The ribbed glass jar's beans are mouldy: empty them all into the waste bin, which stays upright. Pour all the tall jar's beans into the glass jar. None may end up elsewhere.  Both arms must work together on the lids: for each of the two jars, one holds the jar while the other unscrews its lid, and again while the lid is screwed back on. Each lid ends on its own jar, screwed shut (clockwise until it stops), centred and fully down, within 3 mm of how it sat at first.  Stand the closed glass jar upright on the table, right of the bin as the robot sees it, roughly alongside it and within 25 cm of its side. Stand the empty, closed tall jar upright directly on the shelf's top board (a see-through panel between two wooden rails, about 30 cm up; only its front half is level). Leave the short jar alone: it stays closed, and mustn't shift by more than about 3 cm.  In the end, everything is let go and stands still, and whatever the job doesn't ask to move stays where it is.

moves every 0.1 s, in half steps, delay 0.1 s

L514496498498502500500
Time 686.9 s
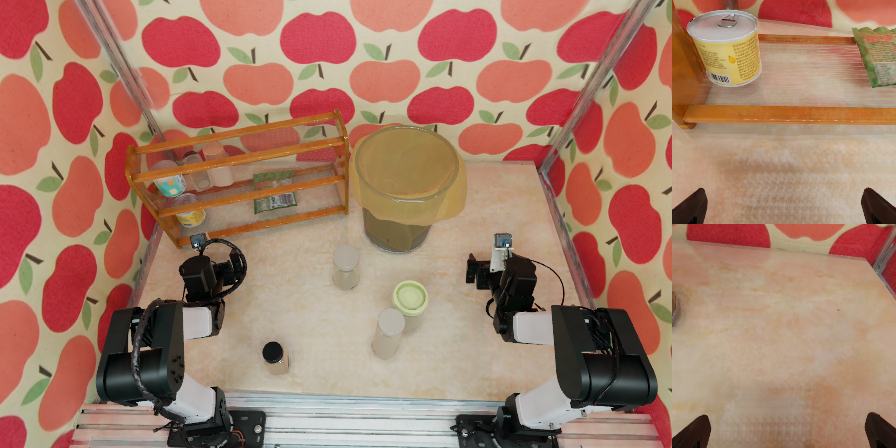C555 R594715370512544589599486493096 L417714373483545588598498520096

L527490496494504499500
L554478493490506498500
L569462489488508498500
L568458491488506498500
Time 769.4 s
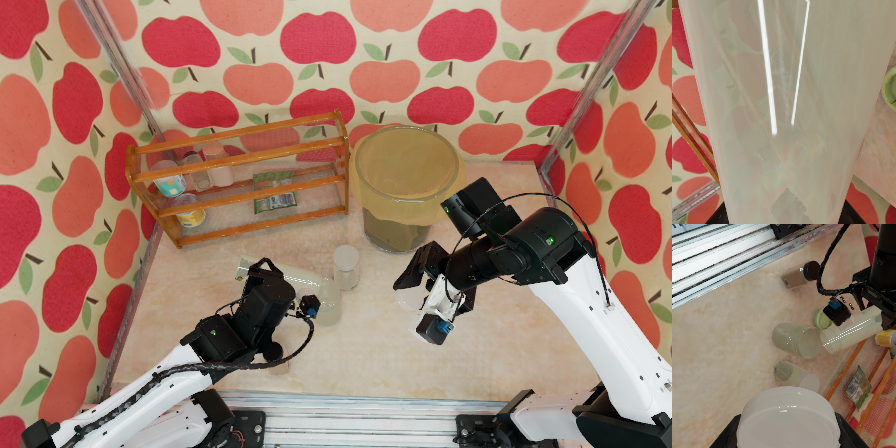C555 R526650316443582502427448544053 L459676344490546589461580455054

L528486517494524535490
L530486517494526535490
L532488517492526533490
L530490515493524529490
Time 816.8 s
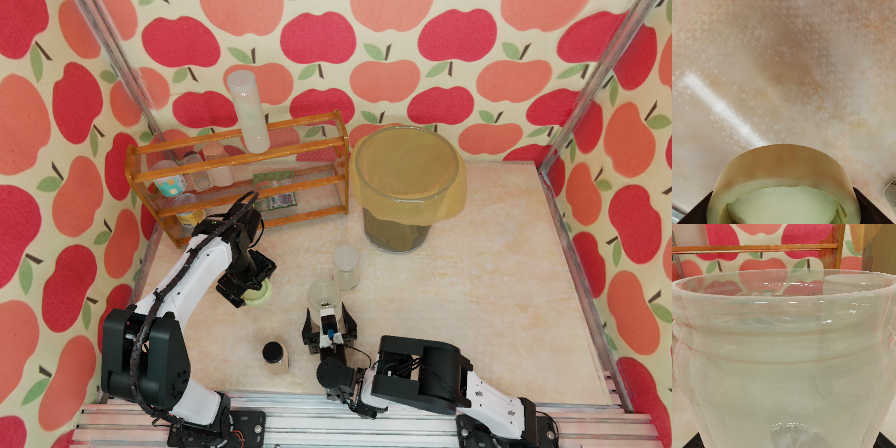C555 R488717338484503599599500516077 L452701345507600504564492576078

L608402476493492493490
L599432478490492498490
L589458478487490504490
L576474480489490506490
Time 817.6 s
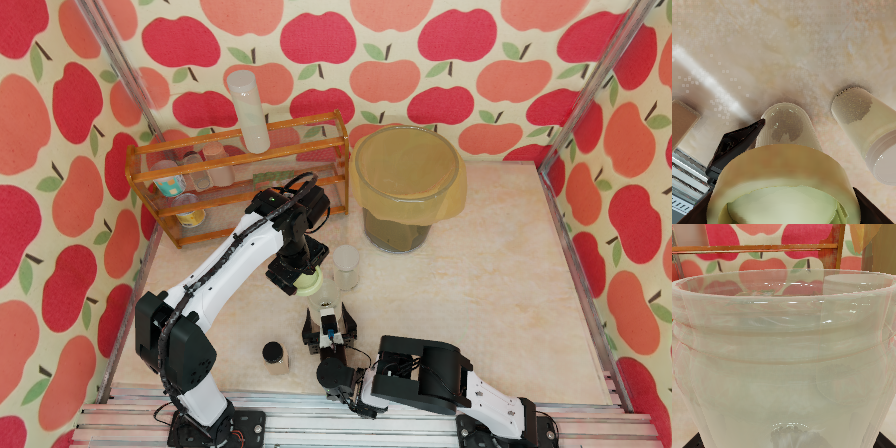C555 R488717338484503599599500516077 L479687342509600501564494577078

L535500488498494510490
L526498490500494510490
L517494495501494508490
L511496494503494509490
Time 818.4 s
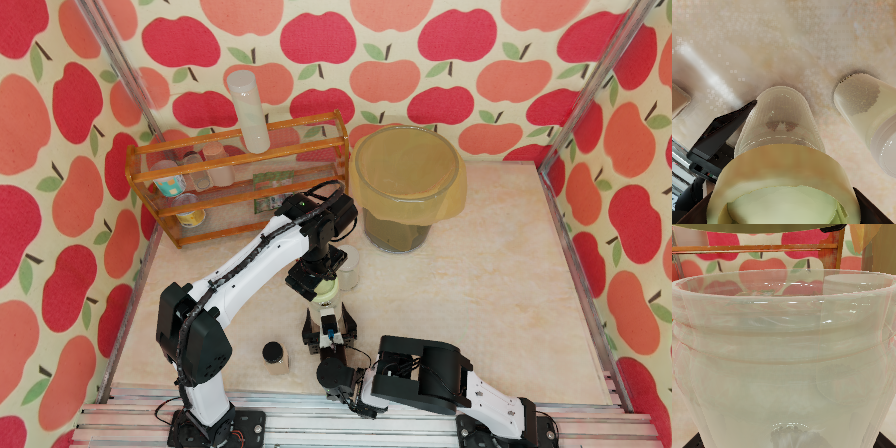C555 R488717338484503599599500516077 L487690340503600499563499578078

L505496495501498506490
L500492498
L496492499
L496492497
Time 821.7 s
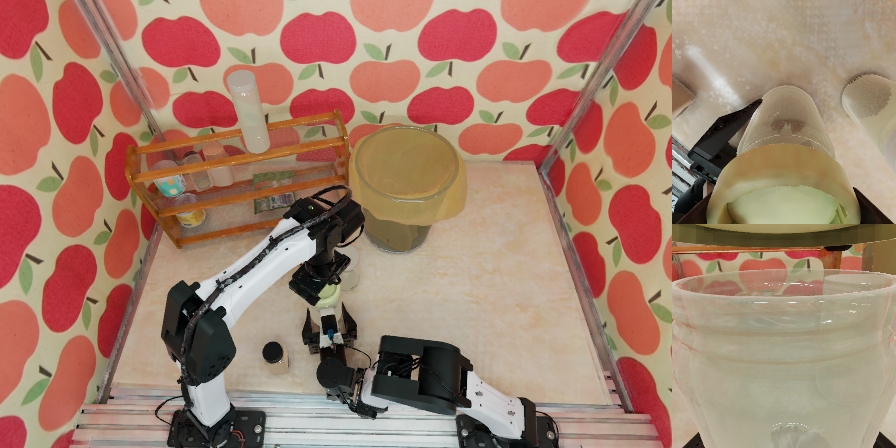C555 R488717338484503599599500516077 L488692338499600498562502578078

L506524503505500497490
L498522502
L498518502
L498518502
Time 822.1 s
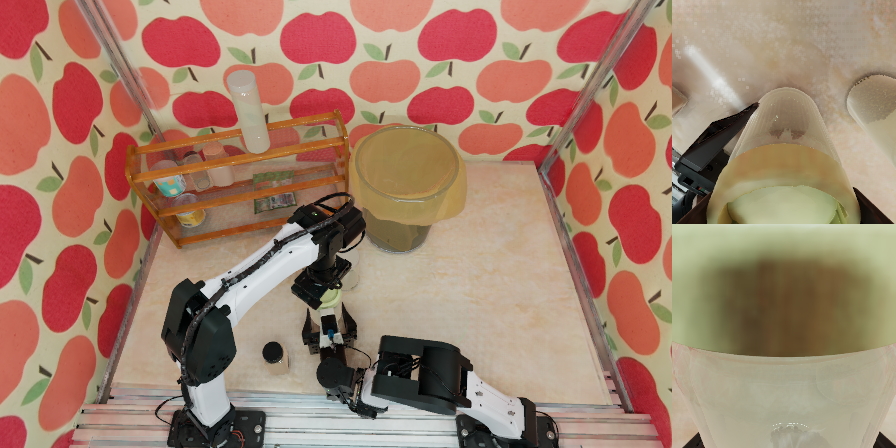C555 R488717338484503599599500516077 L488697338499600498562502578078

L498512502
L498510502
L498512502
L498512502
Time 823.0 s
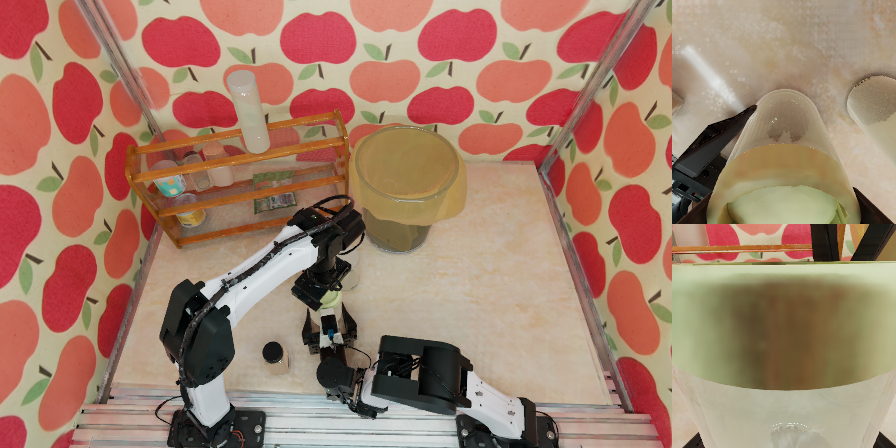C555 R488717338484503599599500516077 L488697338500600499562500578078

L498512502
L498512502
L498512502
L498512502500536500490
L498512502500572500490
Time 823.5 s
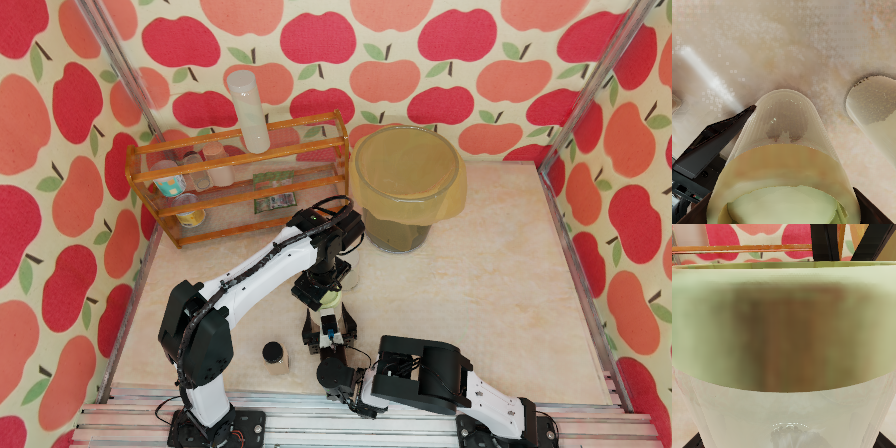C555 R488717338484503599599500516077 L488697338500600500564500577078

L498512502502604500490
L498510500502620500490
L498510500502628502490
L498510502500632502490
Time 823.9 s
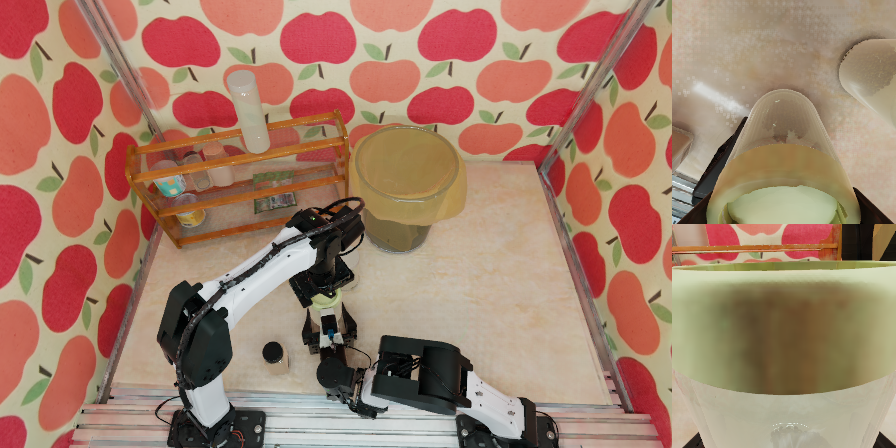C555 R488717338484503599599500516077 L488697338501600500590499544078

L498510502500634502490
L498512500500636502490
L498510500500612502490
L498508500500588502490
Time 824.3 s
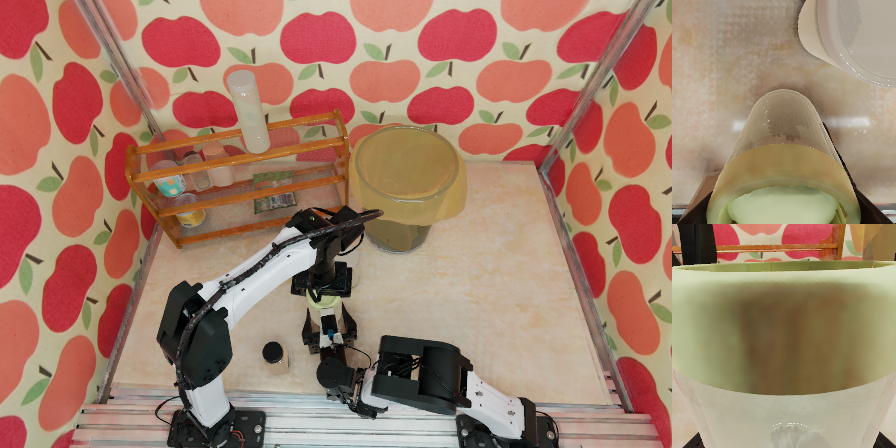C555 R488717338484503599599500516077 L488697338501600500599499484078

L496506501500568502490
L496506501500556502490
L496504501500548502490
L498502500500544502490
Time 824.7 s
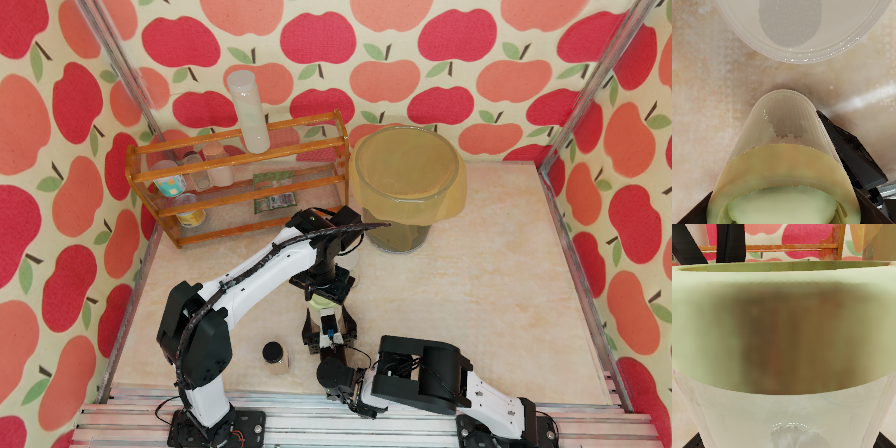C555 R488717338484503599599500516077 L489697338501600500588499453078

L496502499500532502490
L496502501500524502490
L496502501500524502490
L496502501500524502490
L496502501500524502490
L494502501500524502490
L500500500500500500490
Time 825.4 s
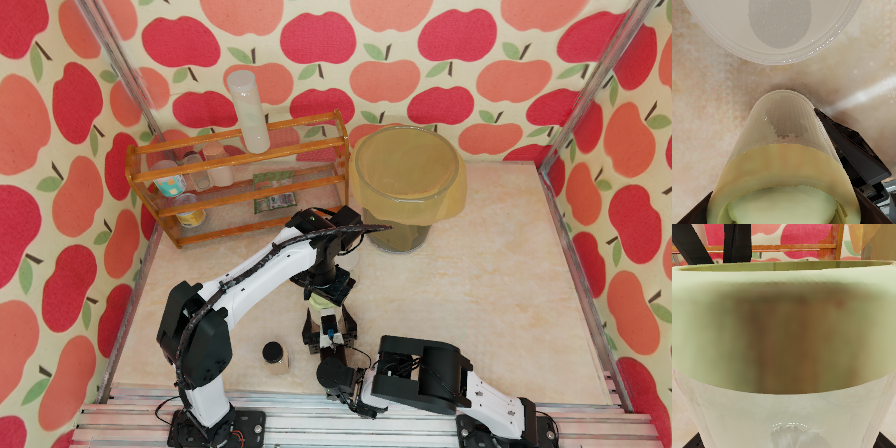C555 R489717338484503599599500516077 L489697338501600500586499448078

hold
hold
hold
L498500502500500500519
L498500502500500500519
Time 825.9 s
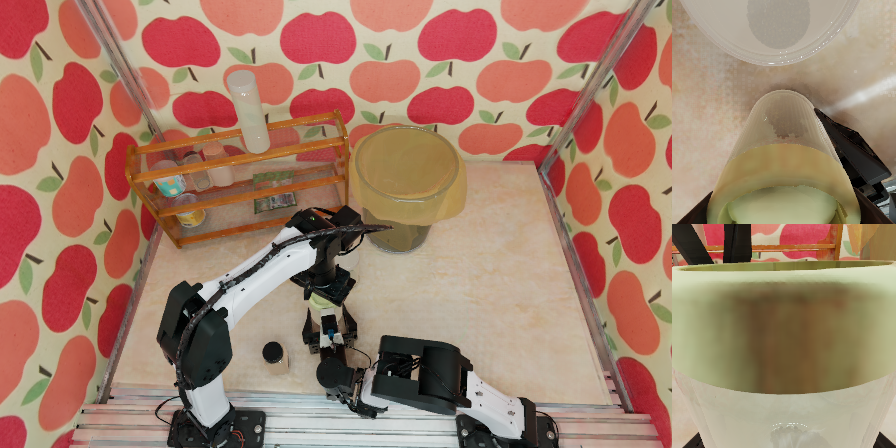C555 R489717338485503599599499515077 L489697338501600500585499448079

L498500500500500500515
hold
L504500499
L504500499
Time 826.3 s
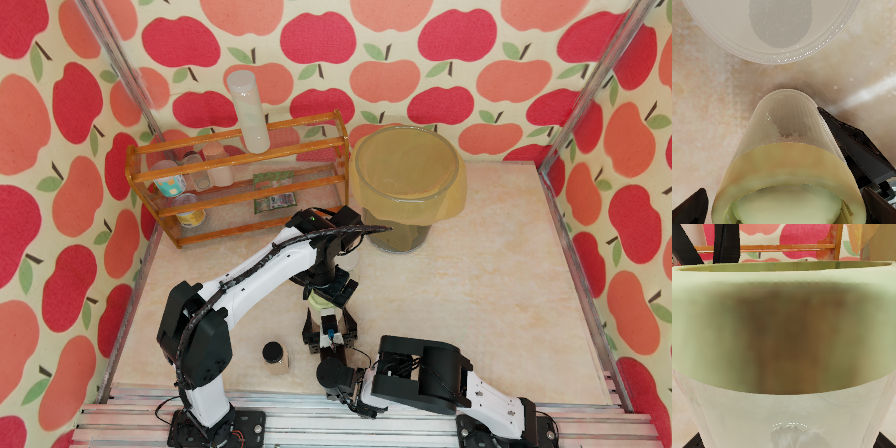C555 R489717338485503599599499515077 L488697338500600501584500446095

L504494499
L504486499
L504468499499496496500
L506448501501496496500
R496480501502500512490 L497430495501494492500
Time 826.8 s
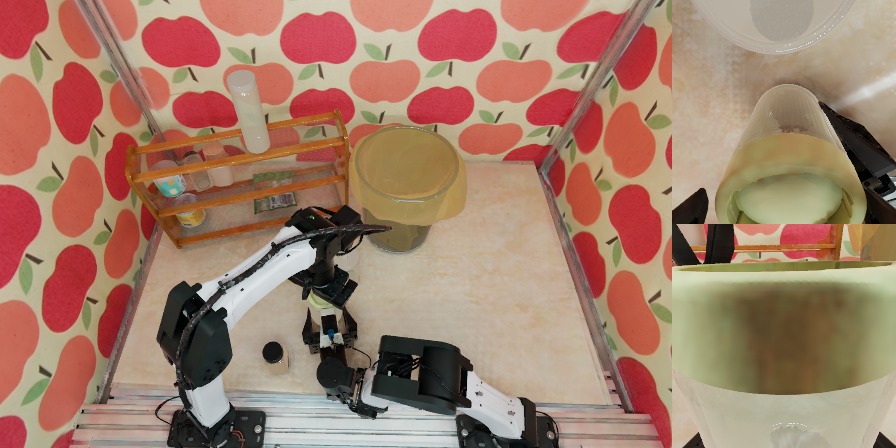C555 R489717338484503599599500516077 L488694338500600500584500446095

R492458501504500523490 L482422487500492490500
R492460501504500523490 L459430467498490489500
R494460501505500521490 L443428454500490486500
R494460501505500521490 L445432452503492484500
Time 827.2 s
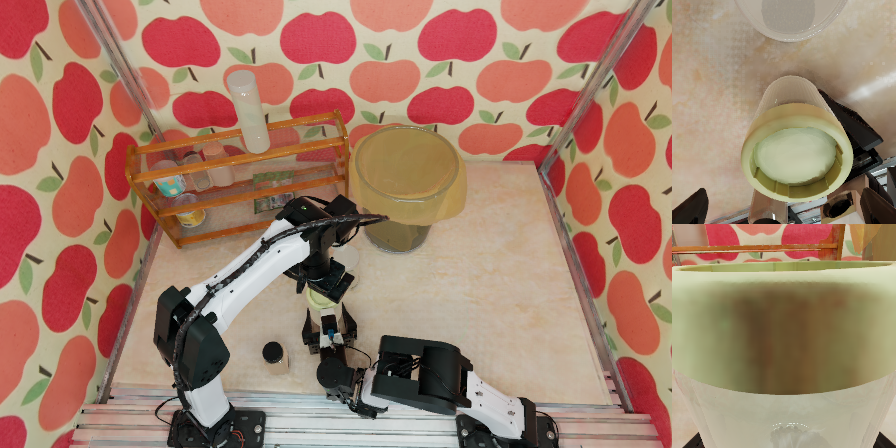C555 R488717338484503599599500516077 L483686336501600501585500448095

R494460501505500521490 L443452442502494486500
R496460501505502521490 L444474436500496490500
R496460501505502521490 L446490436499498492500
R496460501505502521490 L446494436501498494500
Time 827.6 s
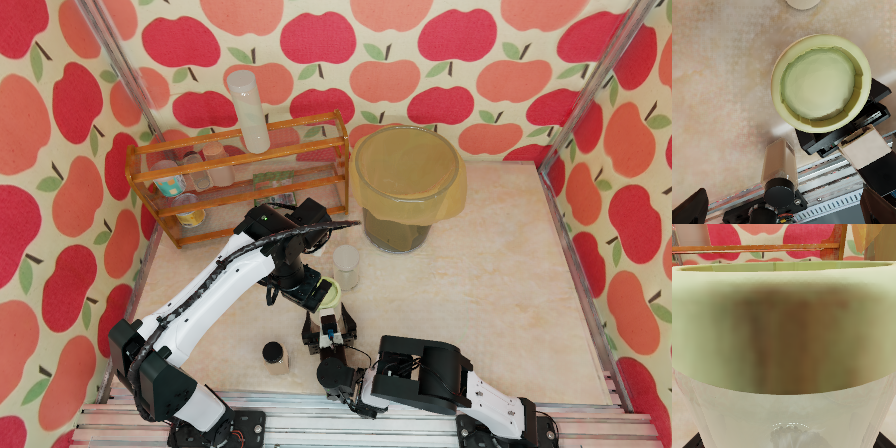C555 R488717338483503598599500517077 L473681327503600502585499448095

R496460501505502521490 L448498436503500494500
R496460501505502521490 L460500449
R496460501505502521490 L472500463501498496500
R498460502505502521490 L480500474503498496500
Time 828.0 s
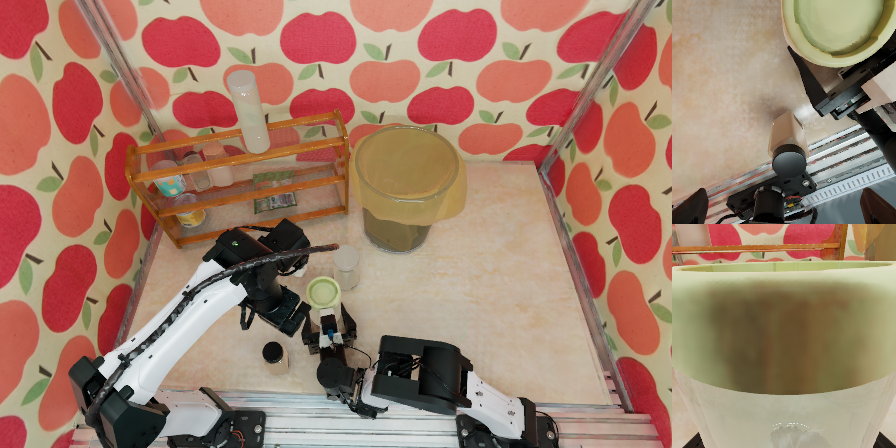C555 R488717338482503598598500518077 L465681318503600503584499446095

R498462502505504521490 L489502484
R500464502505504519490 L494498489
R500464502505504517490 L501494496503496494500
R500464502505504517490 L502494498503494494500
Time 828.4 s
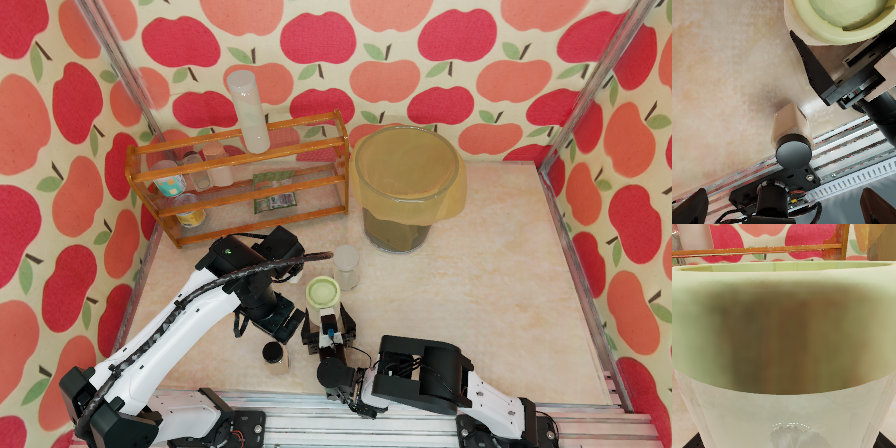C555 R487716338482503598598502518077 L463682316502600503584500446095

R500464502505504517490 L502494498501494494500
R500464502505504517490 L503494496501494494500
R500462502505504517490 L503494496501494494500
R500458502505504517490 L504494499501494494500
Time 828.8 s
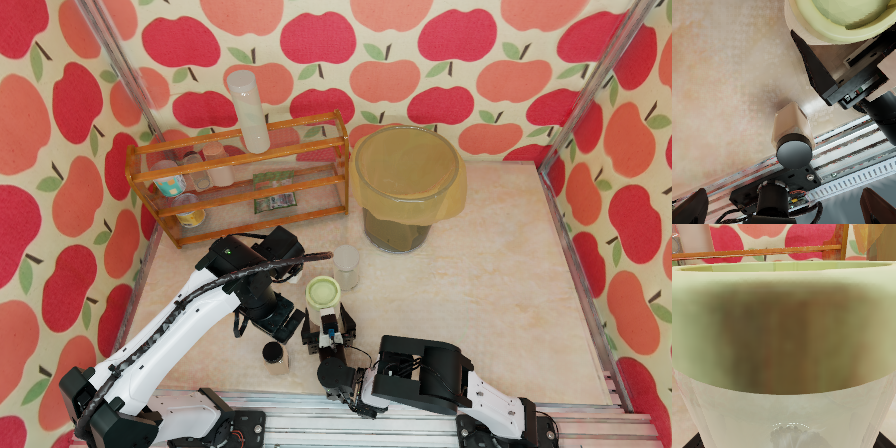C555 R487716338482503598598503518077 L463682316501600502584500446095

R500448502506504515490 L504494499503494494500
R500440502504504515490 L504494499503494494500
R502434502504504513490 L504494499503494494500
R504436501504504511490 L504494499501494492500
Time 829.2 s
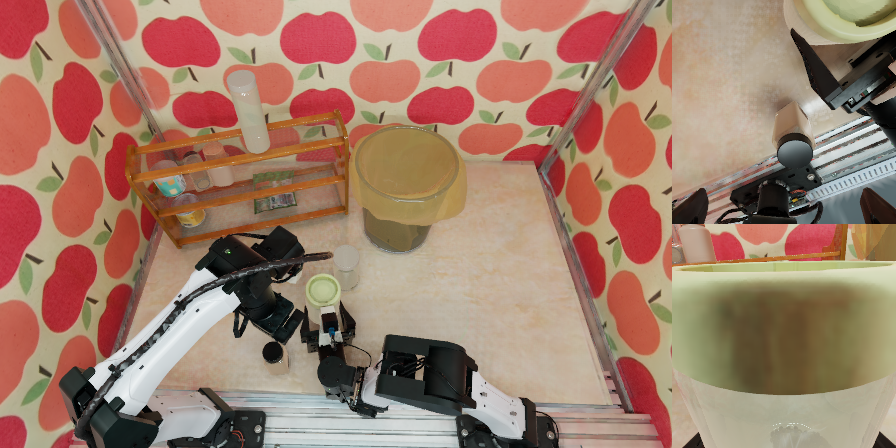C555 R487711338482501598598506518077 L463682316501600503584501446095

R511440498503504509490 L504494499501494492500
R515444494 L505494497501496492500
R537440486501498504490 L504494499501496494500
R555434477499496506490 L504494499501496494500
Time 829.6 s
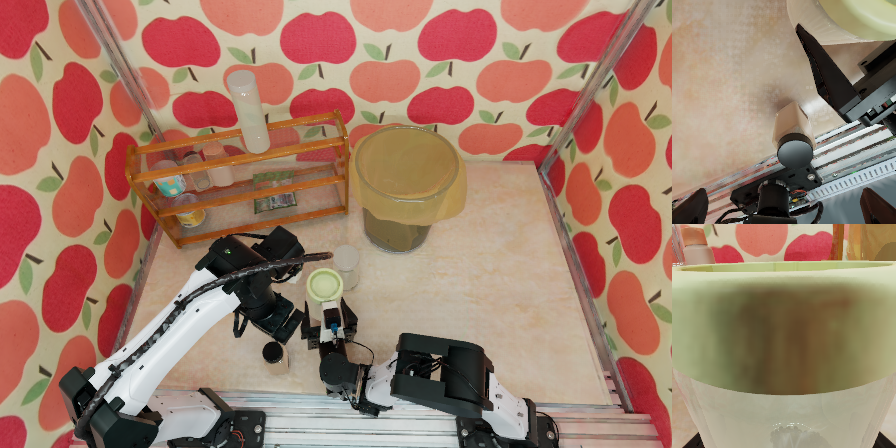C555 R488705338481501598598507519077 L463682316501600503584501446095

R550444480501496506490 L504494499501496494500
R553448487500496510490 L505494497501496492500
R558460492500496510490 L505494497501496492500
R576464493499496508490 L505494497501494494500
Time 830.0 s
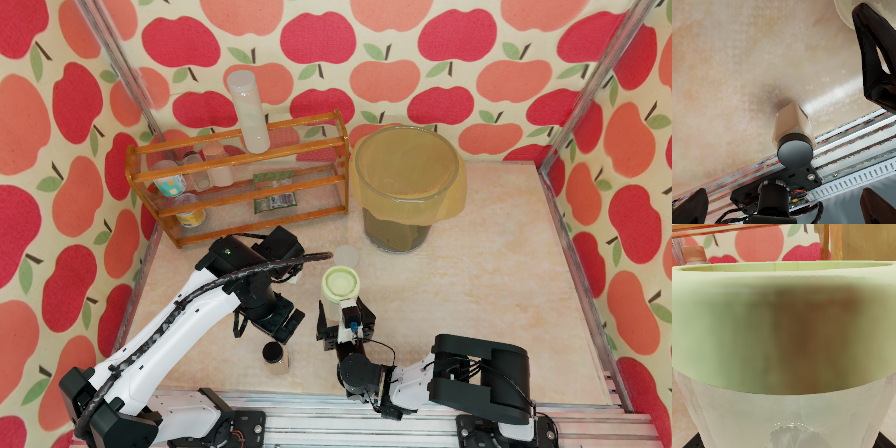C555 R499697334477502597597507523077 L463682316501600503584501446095

R553466497500498510490 L504496499501496494500
R555464511502502514490 L504496499501496494500
R559472520502502514490 L504496499501496494500
R579474523500504514490 L506496499501496494500
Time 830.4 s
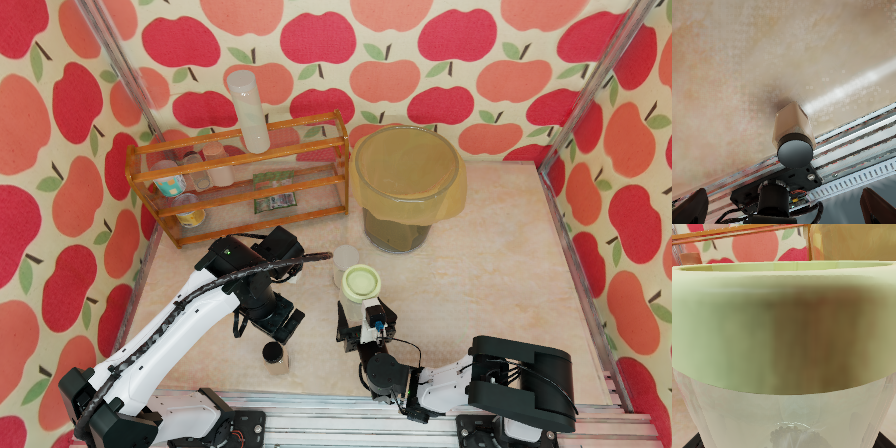C555 R508694333475503597597509524077 L463682316501600503584501446095

R561472520502504514490 L504496499501494494500
R555468523503504517490 L505496497501496494500
R556474528504504515490 L504496499501496494500
R574476533504506515490 L504496499501496494500
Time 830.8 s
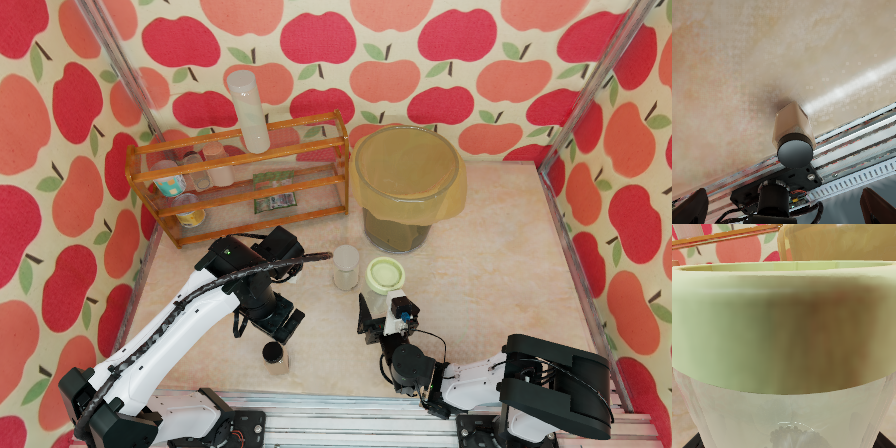C555 R519693337477504597597512522077 L463682316501600503584501446095

R558474526506506515490 L506496499501496494500
R554472527508504515490 L507496497501496494500
R556474530508504513490 L504496499501496494500
R571470536510506516490 L504496499501496494500
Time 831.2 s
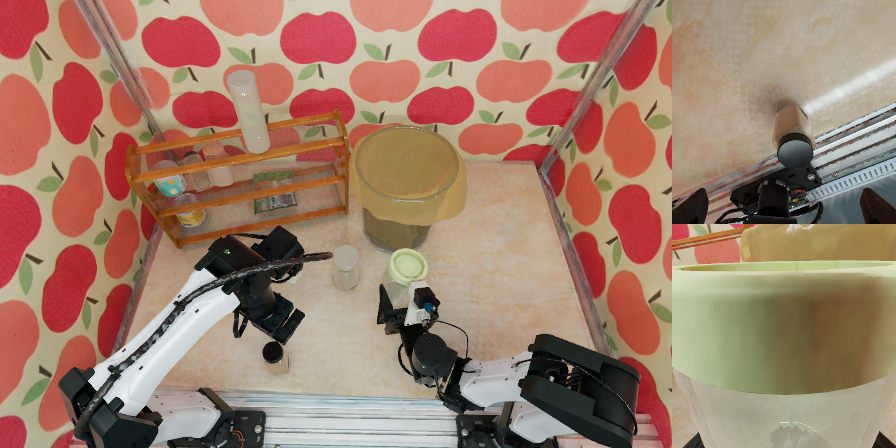C555 R532693342481505598597513518077 L463682316501600503584501446095

R554462529511506516490 L504496499501496494500
R550460529511502516490 L506496499501496494500
R552460531514502514490 L504496499501494494500
R567462536514504513490 L504496499501496494500
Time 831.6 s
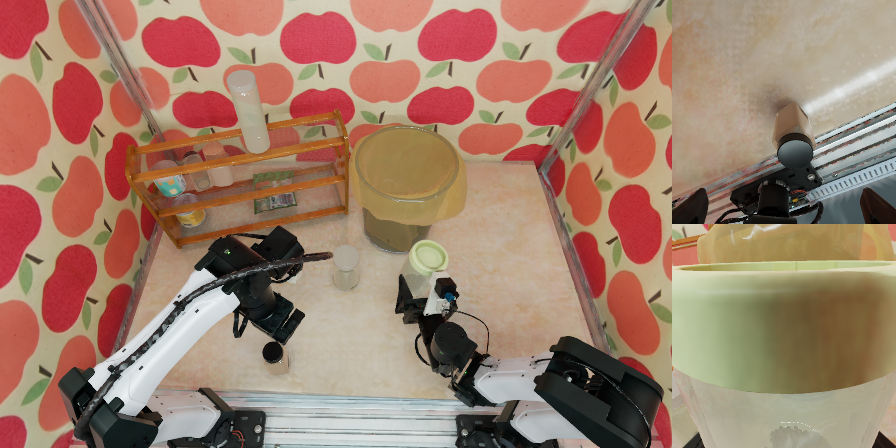C555 R542692347486504599598516513077 L463682316501600503584501446095

R552466529512504510490 L504496499501496494500
R546460528515500507490 L504496499501496494500
R549456533517498505490 L504496499501496494500
R562456539518498501490 L504496499503496494500
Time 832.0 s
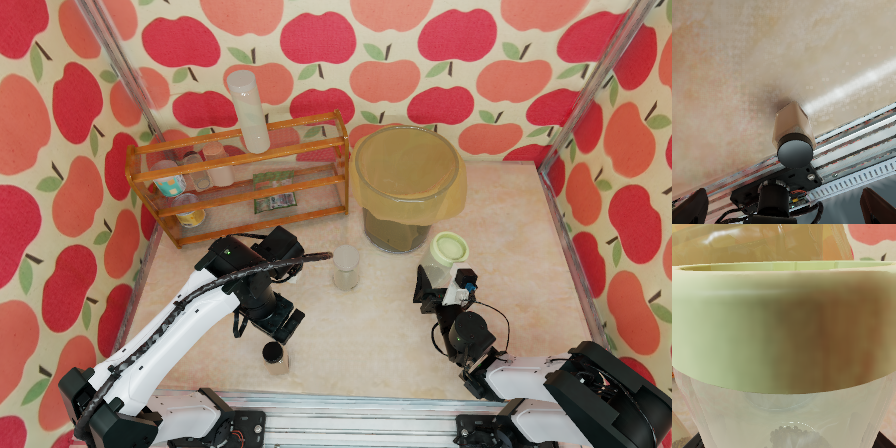C555 R554692352490503599598518509077 L463682316501600503584501446095

R548458528518498501490 L504496499501496494500
R540454529521494497490 L504498501501496496500
R539450535521490493490 L504500501
R557446546522492490490 L504500501
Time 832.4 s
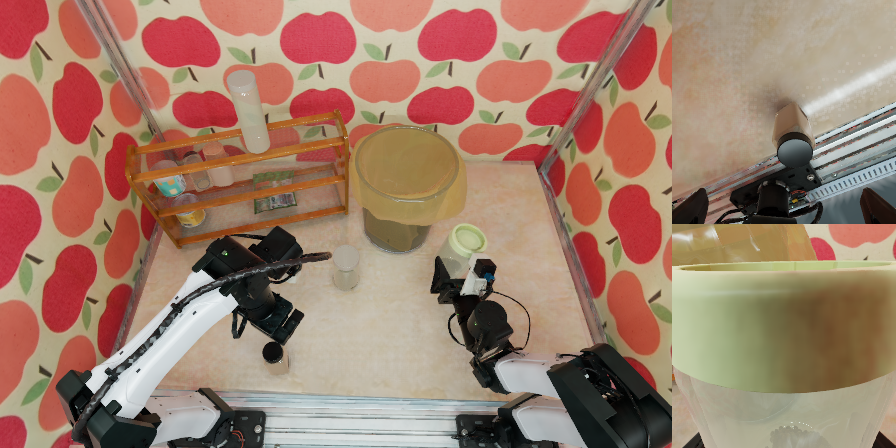C555 R564692357492504600598517508077 L463681316502600504584500446095

R542448540522494491490 L504500501
R530442548524488488490 L504500501
R527438555525482484490 L504500501
R546436567527482482490 L504500501
